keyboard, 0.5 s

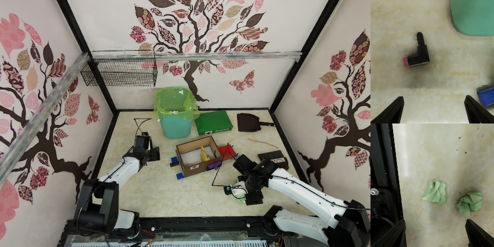R 272 799 250, 1 100 0, -11 0 99, 80. L -204 807 469, 3 80 60, 100 -6 4, 81. Camera 889, -1 76 64, 100 1 0

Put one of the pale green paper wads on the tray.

L> a14 f7 w18 q6 j2
